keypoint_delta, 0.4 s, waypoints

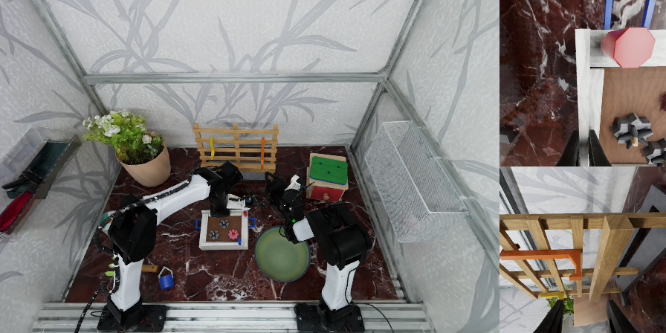R 59 748 551, -40 5 92, 2 100 -5, 38. L -108 821 454, 6 99 14, 0 14 -99, 7. Camera 898, -1 78 63, 100 1 0

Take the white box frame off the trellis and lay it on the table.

R497495502502499499501490503 L490518488485499480486505465
